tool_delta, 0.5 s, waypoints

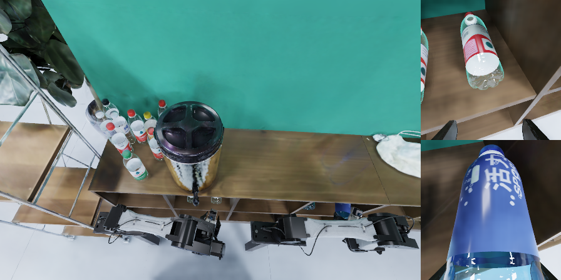R 704 1059 221, 31 55 78, 94 -3 -35, 68. L 35 1072 224, 29 45 85, 94 2 -33, 59. Camera 1155, 2 84 54, 100 -2 0

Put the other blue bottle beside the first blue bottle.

R494472564520507493497 L500500500500500500501
